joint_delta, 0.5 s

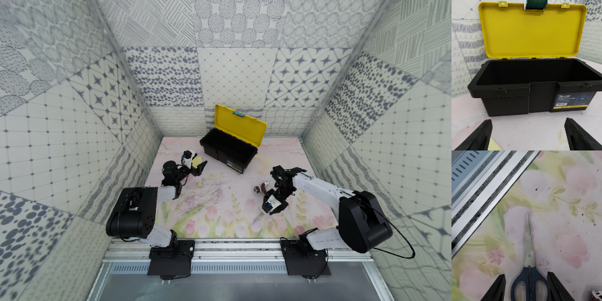R joints 19 87 51 -66 -30 -112, 159 -157 81, -34 40 -85, 78 62 -2, 44. L joints 0 92 30 55 39 5, 405 201 173, 77 -63 -10, -63 -78 1, 79. Camera -44 61 802, 63 -1 -78, -1 -100 1

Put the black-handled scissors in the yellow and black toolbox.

R521554451612495506501 L500500500500500500501
